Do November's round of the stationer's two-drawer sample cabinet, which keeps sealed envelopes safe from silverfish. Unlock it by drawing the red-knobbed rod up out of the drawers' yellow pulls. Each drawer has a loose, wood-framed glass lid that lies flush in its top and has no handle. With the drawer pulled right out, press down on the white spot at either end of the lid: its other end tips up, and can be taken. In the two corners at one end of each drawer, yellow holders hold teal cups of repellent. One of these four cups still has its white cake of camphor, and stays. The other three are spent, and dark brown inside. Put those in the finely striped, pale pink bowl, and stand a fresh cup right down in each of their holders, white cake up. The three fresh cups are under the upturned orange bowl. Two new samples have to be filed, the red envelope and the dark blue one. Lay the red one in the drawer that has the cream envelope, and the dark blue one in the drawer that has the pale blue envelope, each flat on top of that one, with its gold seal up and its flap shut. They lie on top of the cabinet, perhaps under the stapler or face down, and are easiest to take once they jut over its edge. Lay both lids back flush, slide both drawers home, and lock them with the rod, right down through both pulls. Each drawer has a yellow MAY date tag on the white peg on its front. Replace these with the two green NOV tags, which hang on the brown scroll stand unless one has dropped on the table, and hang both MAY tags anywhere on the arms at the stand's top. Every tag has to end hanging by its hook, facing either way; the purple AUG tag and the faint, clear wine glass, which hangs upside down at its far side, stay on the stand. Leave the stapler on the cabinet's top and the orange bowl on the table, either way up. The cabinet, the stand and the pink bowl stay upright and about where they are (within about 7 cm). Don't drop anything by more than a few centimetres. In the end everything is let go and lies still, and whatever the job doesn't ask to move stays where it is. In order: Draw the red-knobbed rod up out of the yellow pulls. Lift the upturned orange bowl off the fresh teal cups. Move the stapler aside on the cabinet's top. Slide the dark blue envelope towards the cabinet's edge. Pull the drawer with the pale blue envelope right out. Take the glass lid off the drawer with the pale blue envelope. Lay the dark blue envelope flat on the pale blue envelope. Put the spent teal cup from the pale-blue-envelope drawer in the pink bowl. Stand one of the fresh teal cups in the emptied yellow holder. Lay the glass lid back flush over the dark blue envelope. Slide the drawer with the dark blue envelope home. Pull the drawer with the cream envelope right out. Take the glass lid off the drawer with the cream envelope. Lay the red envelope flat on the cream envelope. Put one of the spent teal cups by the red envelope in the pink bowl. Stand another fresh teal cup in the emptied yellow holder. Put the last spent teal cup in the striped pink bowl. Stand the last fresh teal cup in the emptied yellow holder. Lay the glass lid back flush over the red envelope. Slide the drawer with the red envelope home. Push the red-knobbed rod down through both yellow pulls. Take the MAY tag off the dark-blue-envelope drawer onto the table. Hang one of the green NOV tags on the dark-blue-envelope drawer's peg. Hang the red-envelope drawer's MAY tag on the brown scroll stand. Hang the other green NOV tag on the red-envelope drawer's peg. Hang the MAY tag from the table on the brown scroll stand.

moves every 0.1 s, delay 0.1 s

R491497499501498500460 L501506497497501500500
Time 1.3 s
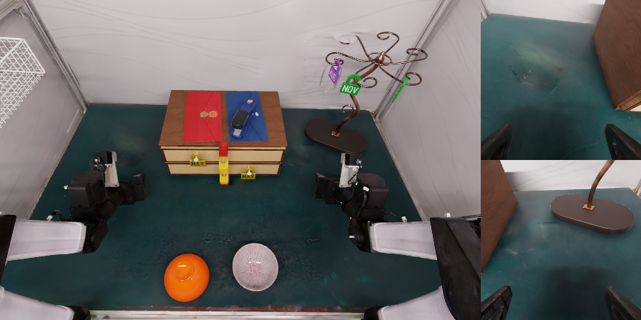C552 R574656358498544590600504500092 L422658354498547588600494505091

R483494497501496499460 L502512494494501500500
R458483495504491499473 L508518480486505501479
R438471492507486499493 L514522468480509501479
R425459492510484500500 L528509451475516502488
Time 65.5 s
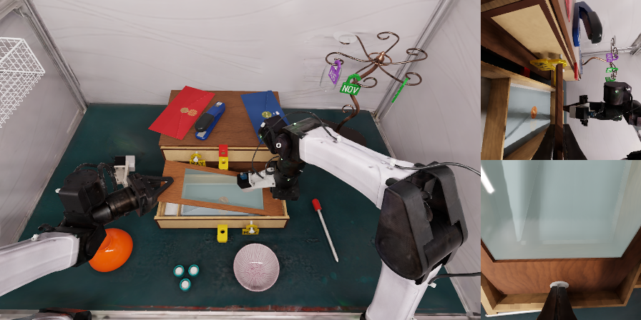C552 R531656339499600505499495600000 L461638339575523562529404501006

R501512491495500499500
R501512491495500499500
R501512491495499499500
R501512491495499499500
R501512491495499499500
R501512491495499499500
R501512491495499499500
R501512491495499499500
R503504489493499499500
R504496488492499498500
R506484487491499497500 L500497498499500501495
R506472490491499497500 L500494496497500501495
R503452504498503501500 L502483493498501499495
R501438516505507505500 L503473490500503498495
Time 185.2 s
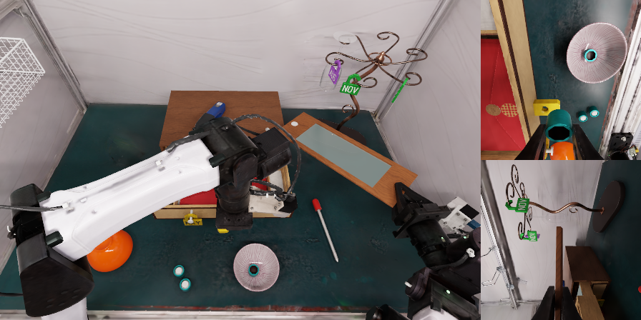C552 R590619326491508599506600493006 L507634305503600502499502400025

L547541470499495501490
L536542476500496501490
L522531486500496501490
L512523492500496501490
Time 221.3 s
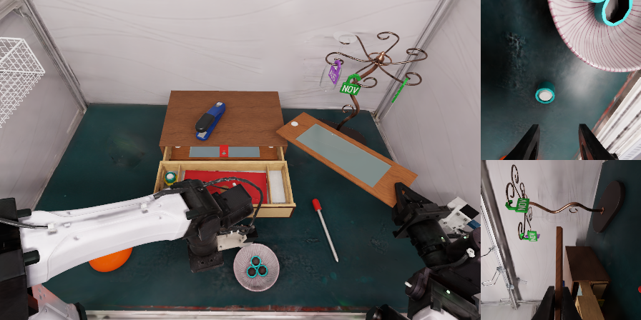C552 R590619326491508599506600493006 L484658299497600498530499405038

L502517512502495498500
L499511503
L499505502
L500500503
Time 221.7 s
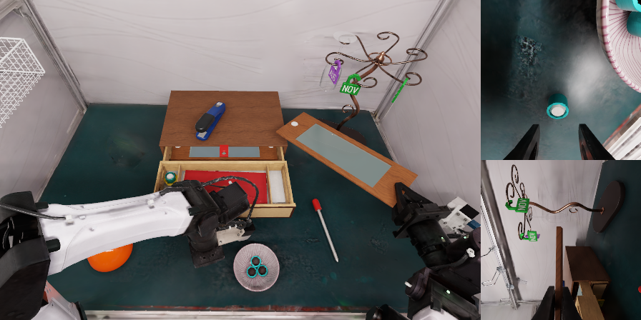C552 R590619326491508599506600493006 L485663301499600499532500405038

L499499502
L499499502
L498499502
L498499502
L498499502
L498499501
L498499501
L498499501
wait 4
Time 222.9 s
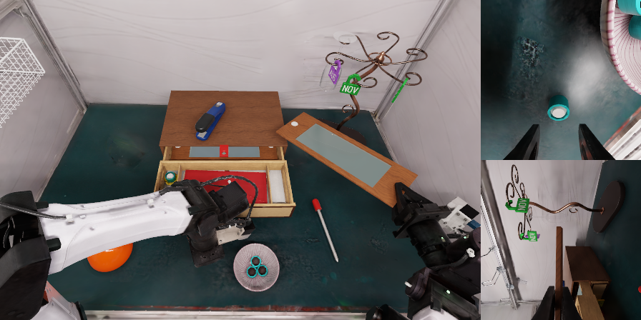C552 R590619326491508599506600493006 L485663302500600499534499406038

hold
L499498493
L499497485
L498494479501506501500
L500491477501512501500
L501490480501525503500
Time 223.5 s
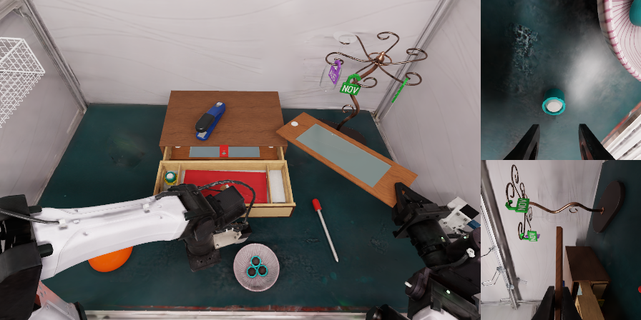C552 R590619326491508599506600493006 L483662298499600500532500405038

L499490485500536506500
L497490489500546508500
L499487492501552508500
L502485496501556507500
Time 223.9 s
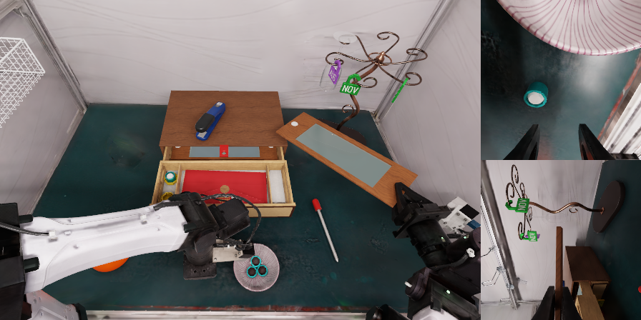C552 R590619326491508599506600493006 L482661294492600501498501400038

L504486498502557507500
L505487500503558507500
L507489501504559507500
L509491503506559506500
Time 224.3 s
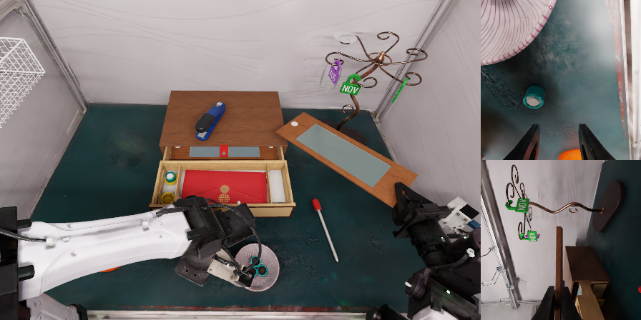C552 R590619326491508599506600493006 L482659294488599509448501415038

L510492504508559505500
L510495505509557504500
L508499504509555505500
L508501504507546505500
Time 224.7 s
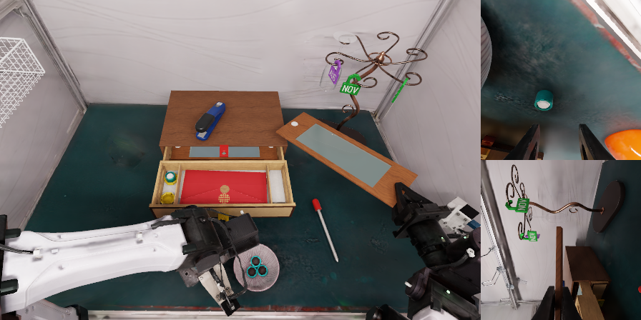C552 R590619326491508599506600493006 L482658295491597521412502453038

L510501504506539503500
L510503508505528501500
L509505511503519500500
L508506513502511500500
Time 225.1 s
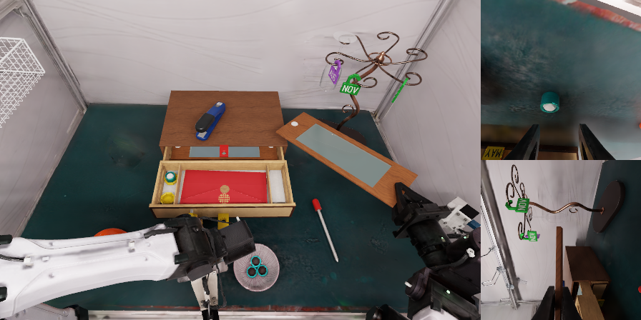C552 R590619326491508599506600493006 L483660296495596528402500480038

L506507514501507500500
L504508509500505501500
L504507503499504502500
L504505499499504502500
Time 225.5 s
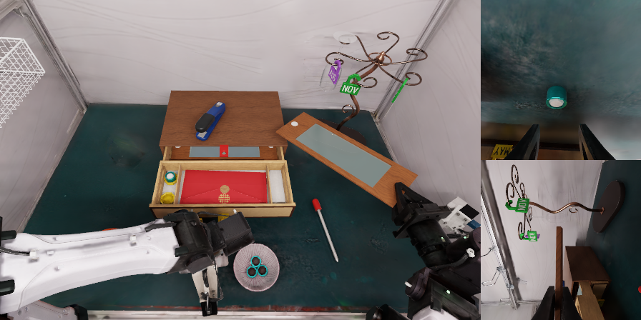C552 R590619326491508599506600493006 L484661300497596529401502483038

L503504498499503502500
L503503498499503501500
L503503498499503501500
L504502498
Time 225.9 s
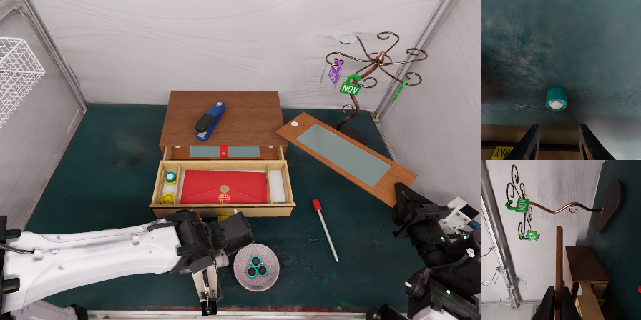C552 R590619326491508599506600493006 L484661300496596529401501484038

L503502498
L503500499
L503499500
L502499500
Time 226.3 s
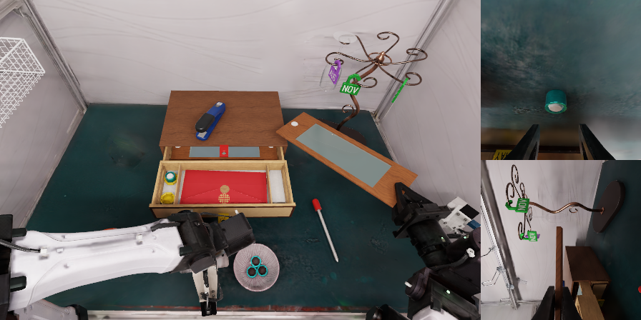C552 R590619326491508599506600493006 L484662300495596529401500485038

L502499500
L502499500
L502499500
L502499500
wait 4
L501505500
L501511501
L501516501
L499519501
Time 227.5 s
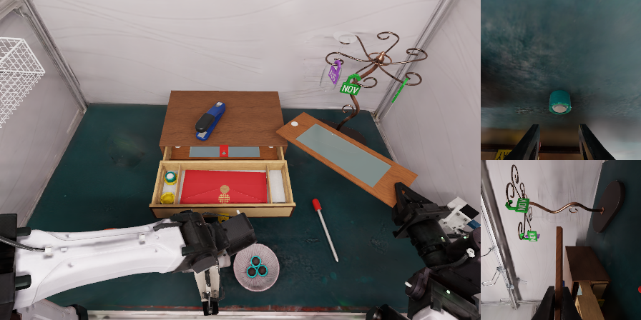C552 R590619326491508599506600493006 L486663301497596529401501486038

L496520501
L494519501
L495514501
L495509500
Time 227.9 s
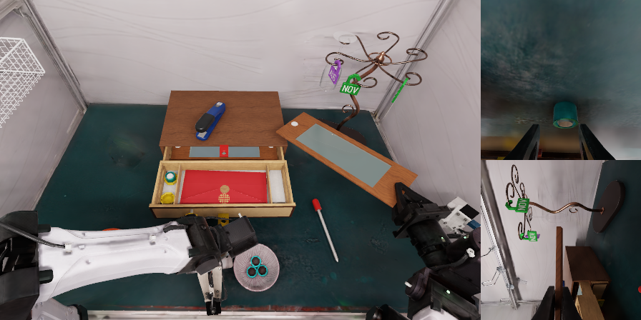C552 R590619326491508599506600493006 L486667301497596529401501486038

L494508499
L493508499
L492508498
L492508498
L492508498
L494507498
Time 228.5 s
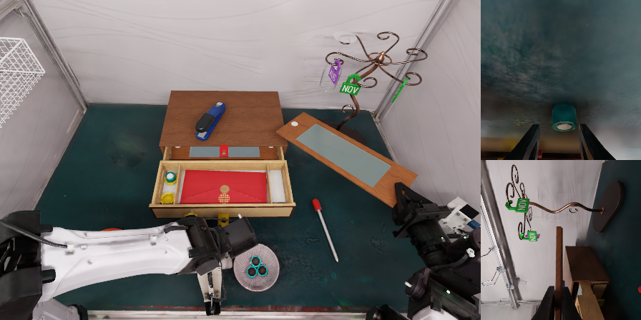C552 R590619326491508599506600493006 L485669301497595530401501486038

hold
L501497501
L501497501
L501497501
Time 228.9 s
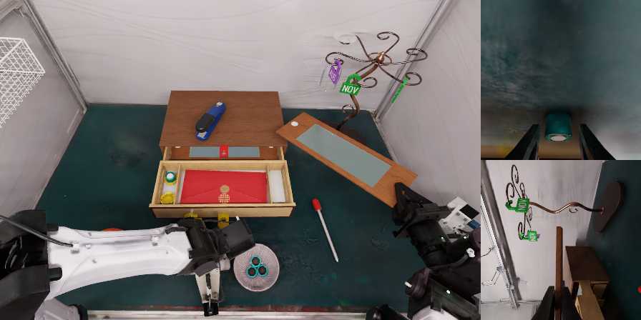C552 R590619326491508599506600493006 L484670301496596529401500486038

L501497501
L501497500
L501497500
L501497500
L501497501
L502497501
L502497501
L501498500
hold
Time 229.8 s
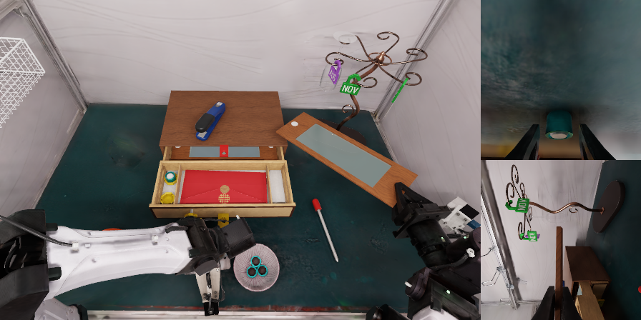C552 R590619326491508599506600493006 L485670301496596529401500486038

hold
L500499500501500500493
L500499500501500500493
L500499500501500500486
L500499500501500500486
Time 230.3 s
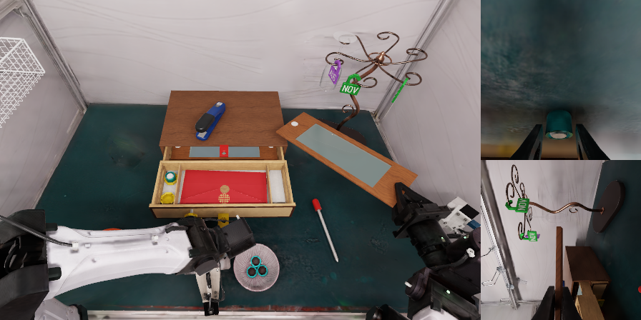C552 R590619326491508599506600493006 L485670301496596529401500486027

L500499500500500500486
L500499500500500500486
L500500500500500500493
L500500500501500500493
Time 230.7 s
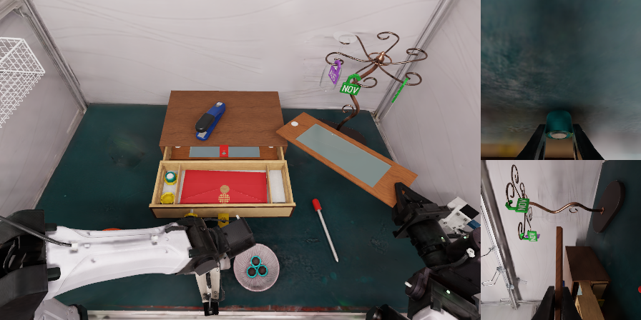C552 R590619326491508599506600493006 L485669301496596529401500486025

L497493496500499501493
L494487492498498502490
L491479486496493503490
L490474481495489503490
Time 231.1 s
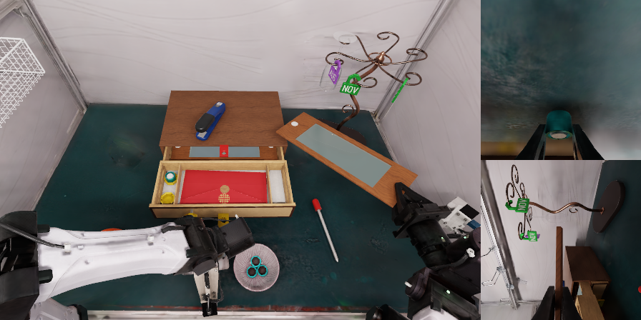C552 R590619326491508599506600493006 L483666300494596528401499484025

L488463475494480502490
L484456471492473502490
L471446475494465500490
L457442481497460499490
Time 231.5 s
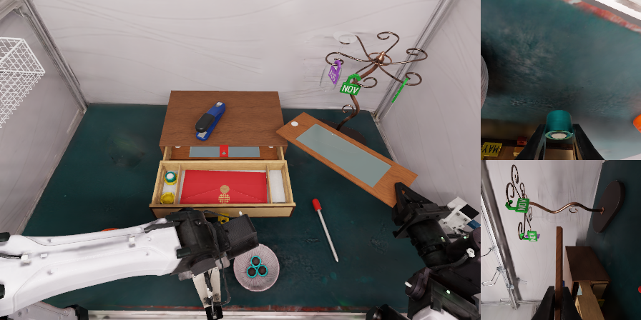C552 R590619326491508599506600493006 L483652295492597524407501465025

L445444497499455499490
L441447512500452499490
L445457533500448499490
L451466543501448498490
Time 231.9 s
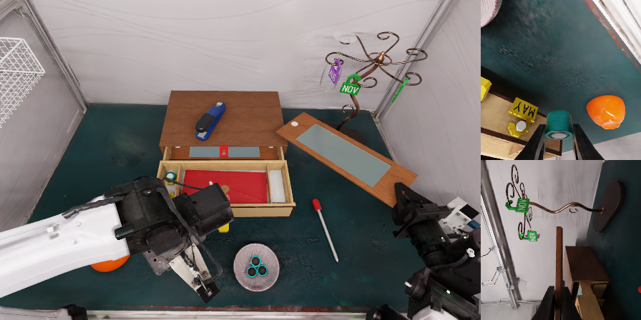C552 R590619326491508599506600493006 L470634298489597522428508431025

L461481553501449498490
L471494558501451499490
L485510554500459500490
L495517548500465500490
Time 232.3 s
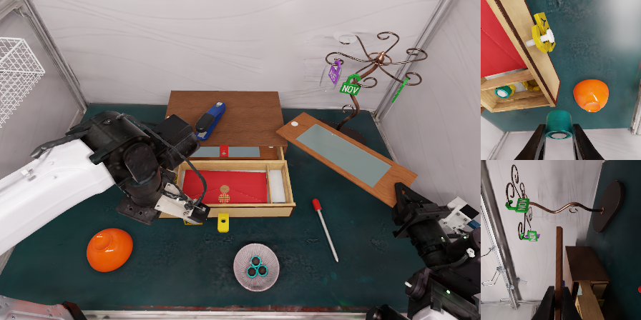C552 R590619326491508599506600493006 L457626319482597517479513403025

L501518534500475500490
L504515526501481499490
L503510515501488499490
L502507510501493499490
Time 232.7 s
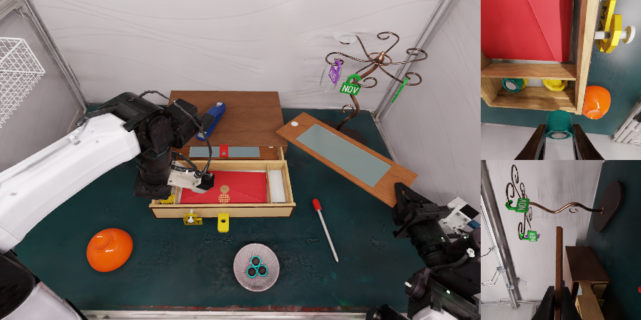C552 R590619326491508599506600493006 L457630327479597513499513401025

L502506507500496500490
L501506507500497500490
L501506507
L501506507
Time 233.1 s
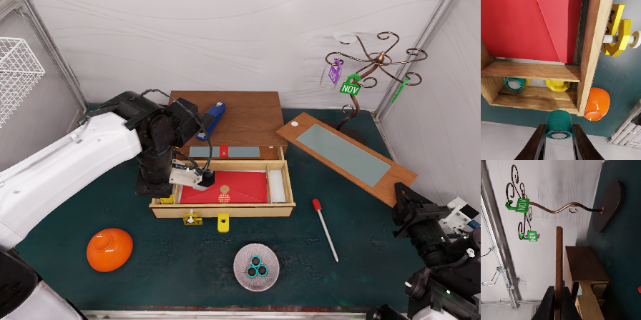C552 R590619326491508599506600493006 L457630327479597513501513401025

L502505506
L501503504
L501501502
hold
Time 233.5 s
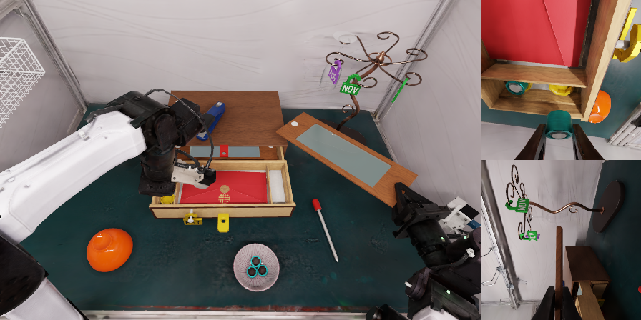C552 R590619326491508599506600493006 L457631329478597512502513401025

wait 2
L501505500
L502509501498500501490
L502518501495500503490
L502525500491500505490
L501525500491500505490
